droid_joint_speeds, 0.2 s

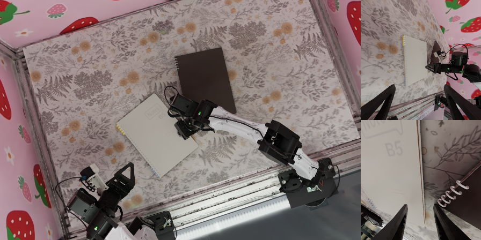R joints 47 129 99 -51 -17 30, 289 61 21, -11 31 -94, 27 -90 -33, 51. L joints 37 52 43 -64 50 -1, 206 299 174, 61 -51 -61, 21 -64 74, 96. Camera 178 118 1422, 11 -4 -99, -31 -95 0

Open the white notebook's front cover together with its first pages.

[0.00, 0.02, 0.04, -0.03, 0.00, 0.00, 0.47, 0.00, 0.00, 0.00, 0.00, 0.00, 0.00, 0.00]
